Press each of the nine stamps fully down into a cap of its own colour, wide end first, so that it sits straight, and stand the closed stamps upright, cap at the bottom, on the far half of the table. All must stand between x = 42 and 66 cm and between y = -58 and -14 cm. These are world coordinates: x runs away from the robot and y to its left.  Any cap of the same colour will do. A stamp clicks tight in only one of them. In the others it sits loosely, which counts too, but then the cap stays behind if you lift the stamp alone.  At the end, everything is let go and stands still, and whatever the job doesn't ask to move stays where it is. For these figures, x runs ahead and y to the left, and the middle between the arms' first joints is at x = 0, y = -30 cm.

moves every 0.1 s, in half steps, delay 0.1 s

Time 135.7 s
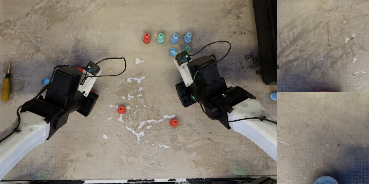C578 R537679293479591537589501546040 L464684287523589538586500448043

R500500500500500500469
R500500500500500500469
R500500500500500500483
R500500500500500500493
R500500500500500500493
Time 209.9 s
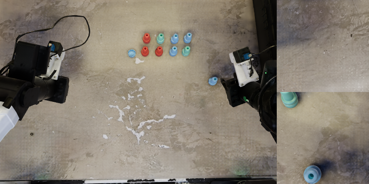C578 R568664294480581555593498536038 L445664288505596529598501480037

R489516485493492502500
R489520483492492501500
R489524483493494502500
R489524485493494502500
R490524487493494502500
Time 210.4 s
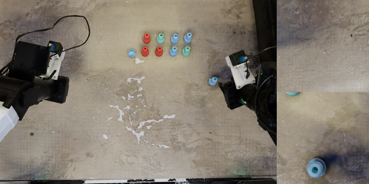C578 R567668292480583551593499537038 L445664288505596529598501480037

R491518489495496503500
R492512491496496502500
R494506492
R494504495
R495504493
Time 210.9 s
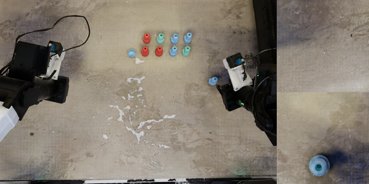C578 R567670291480584550592500538038 L445664288505596529598501480037

R495504493
R495504493
R495504493
R495504493
R495504493
R495504493
R495504493
R497504495
R497504495
R500504494
R500502494
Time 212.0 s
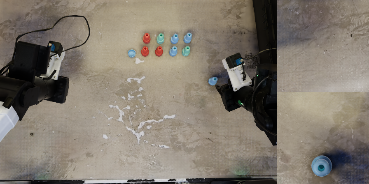C578 R566670291478584549592501539038 L445664288505596529598501480037

R501502496
R501502496
R501502496
R501502496
R501502496
R501502496
R501502496
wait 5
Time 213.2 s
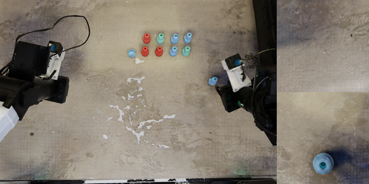C578 R566671290478585548592501539038 L445664288505596529598501480037

hold
R494512510
R489522517
R485528521
R489524525
R494514529507504501500
R498510530507506501500
R498510527507506501500
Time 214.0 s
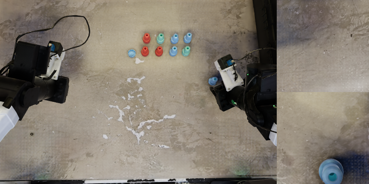C578 R563676291477586545591502542038 L445664288505596529598501480037

R498510524507506501500
R499510523507506501500
R499508523506506500500
R502504520506506500500
R503500518506506500500
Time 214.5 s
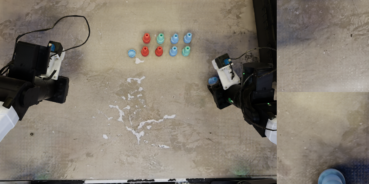C578 R562679293477586546591502542038 L445664288505596529598501480037

R504496517506506500500
R506496515506506500500
R504498514503506500500
R505498512503506500500
R505498512503506500500
R505496512503506500500
R505496512503506500500
R505496512503506500500
R505496512503506500500
R505496512503506500500
R505496512503506500500
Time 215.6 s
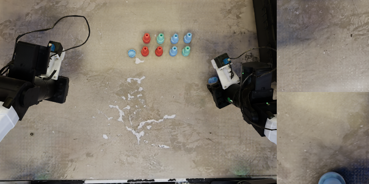C578 R562679294476585546591502542038 L445664288505596529598501480037

R504496514504506498500
R502494513506504500500
R501494511
R501494508
R502496507
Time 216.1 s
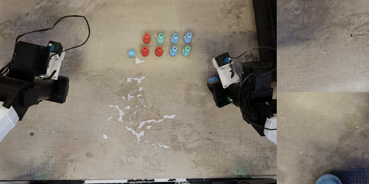C578 R563679295477585547592502540038 L445664288505596529598501480037

R500496506
R502496504
R502496504
R502496504
R502496504
R502496504
R502496504
R502498504501502498471
R500498503500500500471
R500498503500500500484
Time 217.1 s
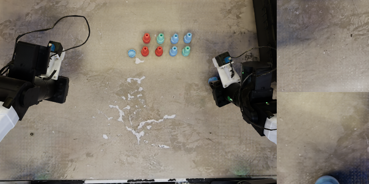C578 R563679295478585548592501540020 L445664288505596529598501480037

R499498502500500500493
R499498502500500500493
R499498502500500500493
R499468502
R499438502
R484402507498496499490
R469378508497492497490
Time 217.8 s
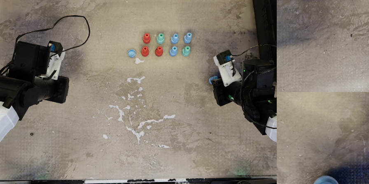C578 R563675296478585548592501539016 L445664288505596529598501480037

R444414508491490498490
R430462499485490496490
R426504495478492495490
R426520500478494492490
R427514512482498493490
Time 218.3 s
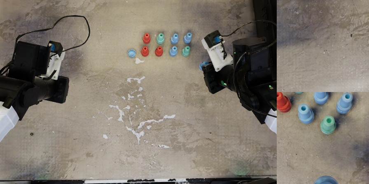C578 R549660301475585547588500547016 L445664288505596529598501480037

R425504518487498494490
R453500512491500495490
R454502511491500495490
R448506511490498494490
R429504522490496494490
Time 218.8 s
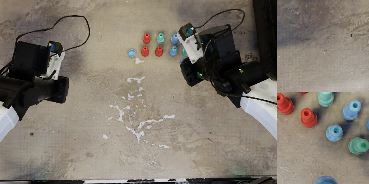C578 R535660305475588541587501550016 L445664288505596529598501480037

R444506510491496495490
R450506507491496495490
R448508509490496494490
R431506520490494494490
R447508510490494494490
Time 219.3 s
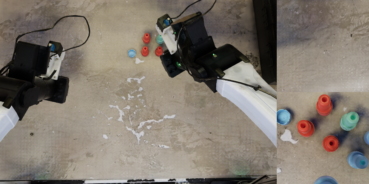C578 R522660311475589538584501554016 L445664288505596529598501480037

R451506506490496494490
R450500510491496492490
R438494521492496494490
R426498519492492494490
R430504514490492494490
